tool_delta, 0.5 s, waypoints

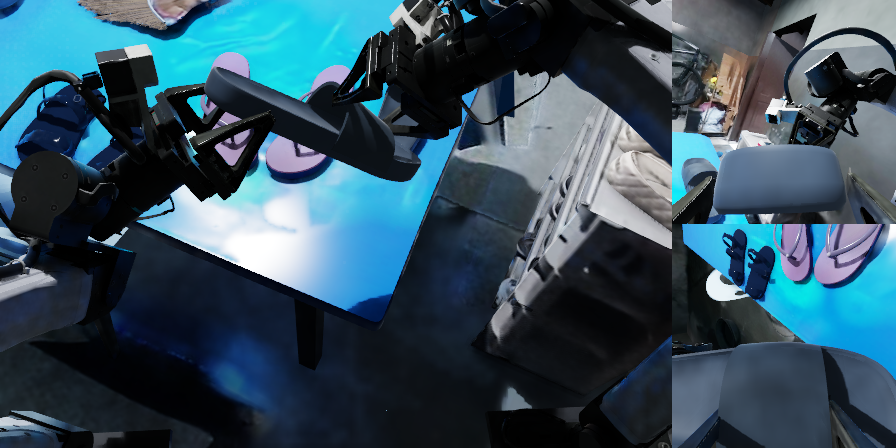R 49 448 402, -65 74 15, 75 66 3, 67. L -75 413 374, 80 -31 51, 40 -37 -84, 92. Camera 729, 3 86 50, 100 -4 0

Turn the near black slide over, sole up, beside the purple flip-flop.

R499500501500500500459 L501500500501500501458
